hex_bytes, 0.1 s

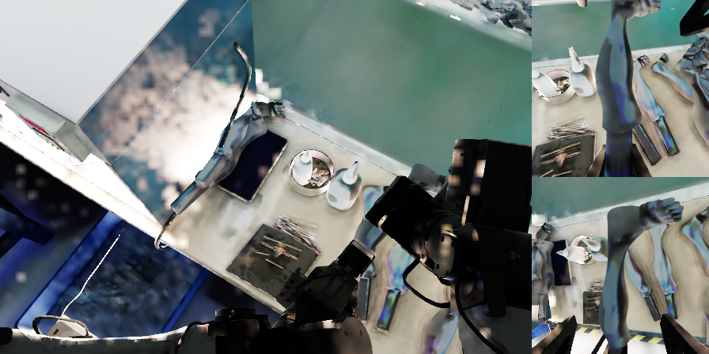R 184 533 172, -3 89 45, 77 30 -56, 79. L 110 607 115, 53 57 63, 76 0 -65, 21. Camera 756, 0 91 41, 100 0 0

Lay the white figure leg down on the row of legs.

7E67CA85078676D7F228A800800800800800800FFF
